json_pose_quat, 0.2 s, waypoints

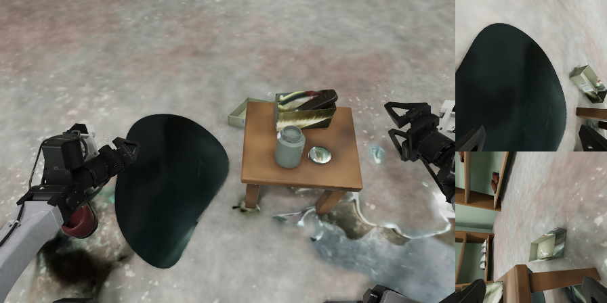R 397 -393 244, 88 33 -35, -19 -43 -88, 92. L 381 262 154, 72 -33 -61, 18 -76 62, 92. Camera 9 -11 803, 50 1 -87, -2 -100 -2
{"right": {"position": [0.397, -0.393, 0.244], "rotation": [0.407, -0.744, 0.348, -0.400], "gripper": 0.092}, "left": {"position": [0.381, 0.262, 0.154], "rotation": [0.272, 0.871, 0.212, 0.349], "gripper": 0.092}}

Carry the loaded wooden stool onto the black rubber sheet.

{"right": {"position": [0.391, -0.390, 0.246], "rotation": [0.500, -0.694, 0.337, -0.394]}, "left": {"position": [0.403, 0.205, 0.187], "rotation": [0.398, 0.804, 0.226, 0.379]}}
